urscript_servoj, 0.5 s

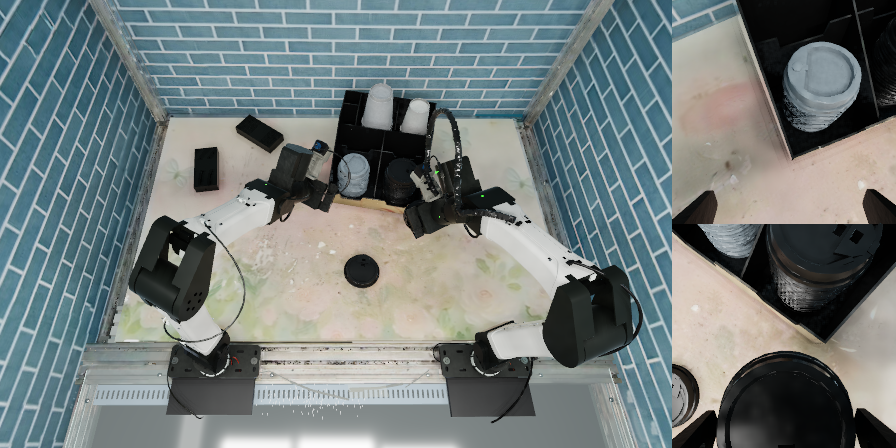R joints 20 79 57 -38 -3 -6, 317 -177 128, 43 22 -88, 46 -89 0, 89. L joints -28 97 63 -10 1 2, 403 78 130, 61 -37 -70, -52 -86 0, 94. Camera -139 46 936, 47 -1 -88, 0 -100 1
servoj([0.3489, 1.3873, 0.9867, -0.6560, -0.0569, -0.1084]) # right
rq_move(14) # right
servoj([-0.4958, 1.6857, 1.0922, -0.1731, 0.0261, 0.0328]) # left
rq_move(1) # left

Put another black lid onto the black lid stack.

servoj([0.3180, 1.5367, 1.1982, -0.7179, -0.0663, -0.1258]) # right
rq_move(20) # right
servoj([-0.3338, 1.5334, 0.8199, -0.0200, 0.0432, 0.0540]) # left
rq_move(0) # left
